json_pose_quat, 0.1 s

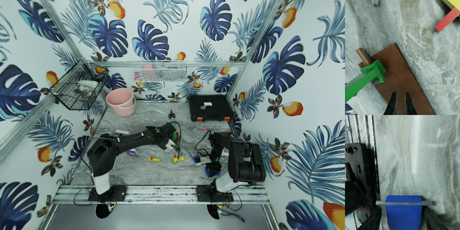R 121 -299 29, -51 16 -84, 86 1 -52, 61. L 297 -32 62, 29 -21 -94, -76 54 -35, 12. Camera -56 -61 808, 63 0 -78, 0 -100 0
{"right": {"position": [0.121, -0.299, 0.029], "rotation": [0.246, -0.692, -0.666, 0.133], "gripper": 0.061}, "left": {"position": [0.297, -0.032, 0.062], "rotation": [0.081, -0.450, 0.875, -0.161], "gripper": 0.012}}

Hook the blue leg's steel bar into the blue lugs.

{"right": {"rotation": [0.247, -0.691, -0.666, 0.132], "gripper": 0.058}}
